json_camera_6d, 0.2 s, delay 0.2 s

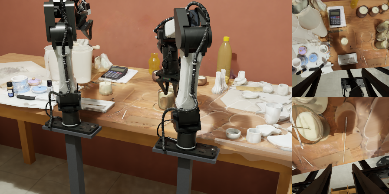R 100 -14 1313, 6 90 42, 80 21 -57, 47. L -273 -255 1400, 21 64 74, 90 16 -40, 94. Camera 602, 0 -92 -38
{"right": {"position": [0.100, -0.014, 1.313], "rotation": [0.602, -0.371, 0.707, 0.797, 0.212, -0.566], "gripper": 0.047}, "left": {"position": [-0.273, -0.255, 1.400], "rotation": [0.377, -0.750, 0.543, 0.901, 0.162, -0.402], "gripper": 0.094}}

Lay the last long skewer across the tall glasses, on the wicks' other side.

{"right": {"position": [0.095, 0.014, 1.303], "rotation": [0.624, -0.381, 0.682, 0.779, 0.237, -0.581], "gripper": 0.047}, "left": {"position": [-0.273, -0.255, 1.400], "rotation": [0.377, -0.751, 0.542, 0.901, 0.162, -0.402], "gripper": 0.094}}
